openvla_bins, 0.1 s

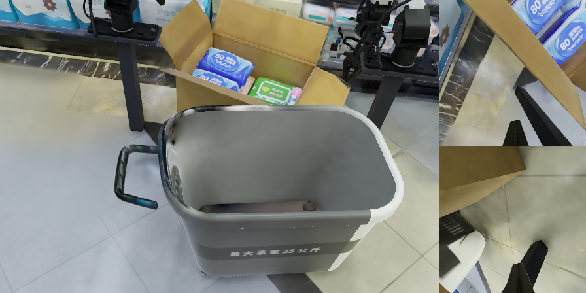R 431 -227 1505, -42 82 40, 70 1 72, 0. L -186 -462 1394, 23 71 66, 33 58 -74, 0. Camera 1203, 4 -64 -76

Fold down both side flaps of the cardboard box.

128 128 128 128 128 128 0 128 128 128 128 128 128 0
